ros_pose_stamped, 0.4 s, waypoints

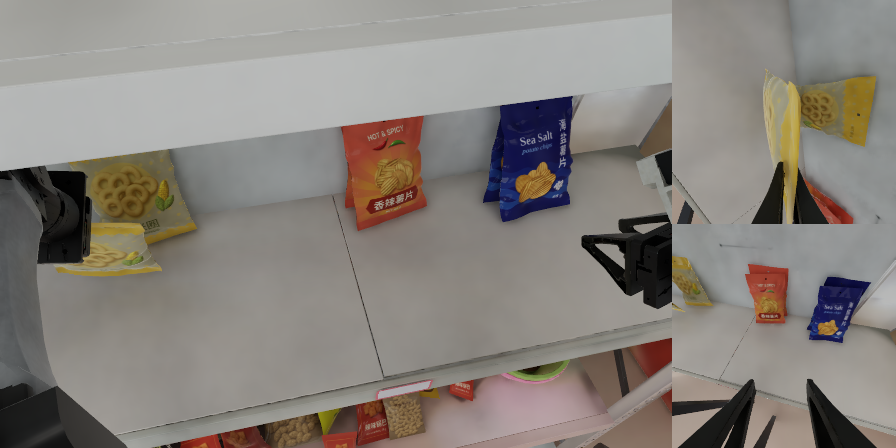R 232 -262 278, 80 30 -52, 35 -94 0, 53. L 335 361 234, 53 17 -83, 85 -4 53, 9. Camera -63 69 682, 64 -5 -76, -8 -100 0
right_pose: {position: {x: 0.2324, y: -0.2622, z: 0.2784}, orientation: {x: -0.857, y: -0.155, z: -0.484, w: 0.089}}
right_gripper: {position: 0.0532}
left_pose: {position: {x: 0.3347, y: 0.3609, z: 0.2336}, orientation: {x: 0.675, y: 0.679, z: 0.257, w: 0.134}}
left_gripper: {position: 0.0093}

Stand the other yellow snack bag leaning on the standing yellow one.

right_pose: {position: {x: 0.2324, y: -0.2621, z: 0.2786}, orientation: {x: -0.856, y: -0.155, z: -0.484, w: 0.089}}
right_gripper: {position: 0.0536}
left_pose: {position: {x: 0.3449, y: 0.3401, z: 0.2304}, orientation: {x: 0.644, y: 0.725, z: 0.188, w: 0.154}}
left_gripper: {position: 0.0060}
